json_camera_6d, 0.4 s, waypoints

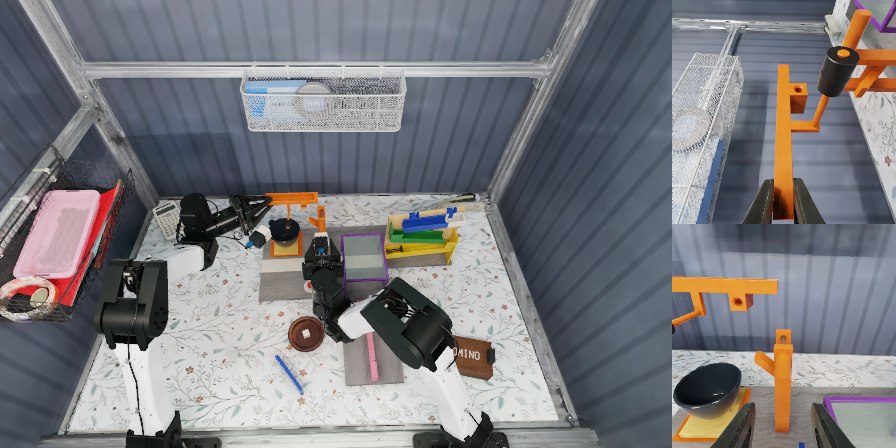R -36 53 959, -5 -77 63, 100 -5 2, 38. L -178 -55 956, 84 -42 35, 0 64 77, 12. Camera 925, -1 -63 -78
{"right": {"position": [-0.036, 0.053, 0.959], "rotation": [-0.018, -0.632, -0.774, 0.999, -0.049, 0.017], "gripper": 0.038}, "left": {"position": [-0.178, -0.055, 0.956], "rotation": [0.545, 0.643, -0.538, 0.005, 0.640, 0.769], "gripper": 0.012}}

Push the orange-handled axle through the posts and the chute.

{"right": {"position": [-0.038, 0.037, 0.980], "rotation": [-0.026, -0.646, -0.763, 0.997, -0.067, 0.022], "gripper": 0.038}, "left": {"position": [-0.178, -0.056, 0.956], "rotation": [0.546, 0.643, -0.537, 0.005, 0.639, 0.770], "gripper": 0.000}}
